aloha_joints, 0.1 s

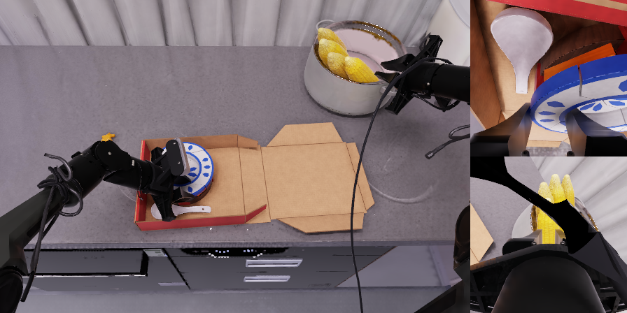R joints -20 106 -95 52 52 70, 505 -340 212, 75 39 -54, 66 -50 56, 17. L joints -15 96 -60 -42 50 85, 308 95 57, 15 -57 -81, 97 24 1, 35. Camera -8 -2 711, 52 -2 -85, -3 -100 0
[-0.270, 1.673, -1.042, -0.729, 0.870, 1.492, 0.41, -0.354, 1.848, -1.660, 0.903, 0.904, 1.218, 0.20]

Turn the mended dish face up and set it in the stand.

[-0.266, 1.674, -1.033, -0.739, 0.870, 1.493, 0.00, -0.354, 1.848, -1.660, 0.903, 0.904, 1.218, 0.18]
